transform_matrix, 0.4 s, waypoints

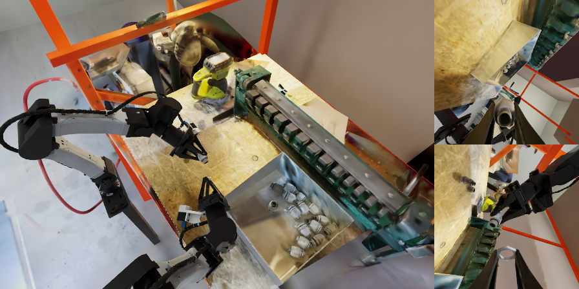R 283 -21 204, 29 96 0, -36 11 93, 25. L 319 85 179, 50 -72 -48, 60 -12 79, 27. Camera 137 -301 875, 30 47 -83, 85 -52 1
right matrix: -0.889 -0.356 0.286 0.283 0.265 0.108 0.958 -0.021 -0.372 0.928 -0.002 0.204; gripper: 0.025
left matrix: 0.632 0.596 0.496 0.319 0.682 -0.123 -0.721 0.085 -0.368 0.794 -0.484 0.179; gripper: 0.027

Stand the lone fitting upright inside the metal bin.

right matrix: -0.888 -0.360 0.285 0.283 0.263 0.109 0.958 -0.021 -0.377 0.926 -0.002 0.204; gripper: 0.000
left matrix: 0.612 0.673 0.415 0.300 0.574 -0.017 -0.819 0.054 -0.544 0.740 -0.396 0.201; gripper: 0.000
